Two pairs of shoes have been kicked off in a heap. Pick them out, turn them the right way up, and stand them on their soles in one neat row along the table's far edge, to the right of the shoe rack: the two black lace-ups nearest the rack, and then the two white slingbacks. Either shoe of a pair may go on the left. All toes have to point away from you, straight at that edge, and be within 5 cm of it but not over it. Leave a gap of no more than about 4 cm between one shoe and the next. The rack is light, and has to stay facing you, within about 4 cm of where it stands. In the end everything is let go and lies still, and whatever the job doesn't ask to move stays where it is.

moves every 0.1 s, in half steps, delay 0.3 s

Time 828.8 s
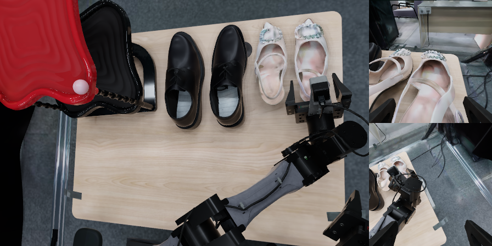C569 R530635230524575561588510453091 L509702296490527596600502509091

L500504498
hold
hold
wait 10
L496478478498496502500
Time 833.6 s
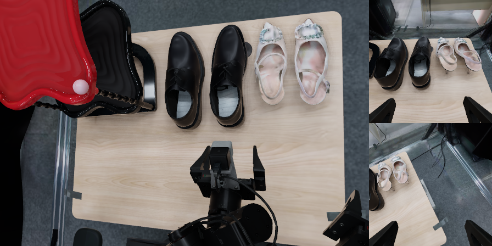C569 R530635230524575561588511453091 L467661255500553585600505498091

hold
hold
hold
hold
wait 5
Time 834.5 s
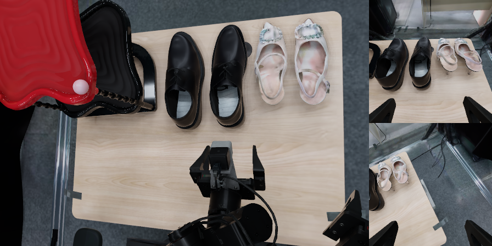C569 R530635230524575561588511453091 L467661255499553585600505498091

done
